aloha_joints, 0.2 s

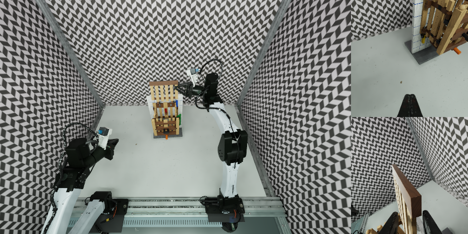R joints 9 119 113 6 -64 25, 509 -65 387, 28 96 0, 87 -26 -41, 27. L joints 0 37 47 -37 20 11, 244 240 270, 82 -37 -44, -41 -91 -1, 0. Camera -113 -59 887, 63 1 -77, 0 -100 -1
[-0.007, 0.645, 0.815, -0.645, 0.355, 0.199, 0.00, 0.163, 2.075, 1.980, 0.113, -1.125, 0.436, 0.30]

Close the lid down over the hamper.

[-0.007, 0.645, 0.815, -0.645, 0.355, 0.200, 0.00, 0.182, 2.082, 1.986, 0.113, -1.100, 0.435, 0.31]
